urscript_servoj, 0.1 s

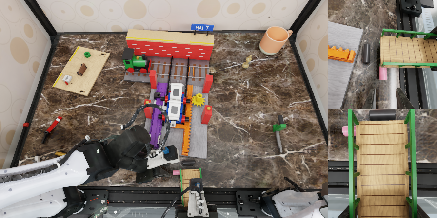R joints 111 93 53 -57 24 110, -16 -65 49, 40 2 -91, 3 -100 0, 67. L joints -57 71 27 -8 27 16, 93 18 67, -9 -70 -71, -98 -5 18, 28. Camera -3 5 702, 43 3 -90, 1 -100 -3
servoj([1.9358, 1.6206, 0.9239, -0.9875, 0.4136, 1.9209]) # right
rq_move(73) # right
servoj([-0.9959, 1.2473, 0.4688, -0.1365, 0.4699, 0.2815]) # left
rq_move(178) # left

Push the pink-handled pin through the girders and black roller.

servoj([1.9384, 1.6184, 0.9192, -0.9984, 0.4305, 1.9263]) # right
rq_move(184) # right
servoj([-1.0033, 1.2709, 0.4661, -0.1068, 0.4654, 0.2742]) # left
rq_move(176) # left
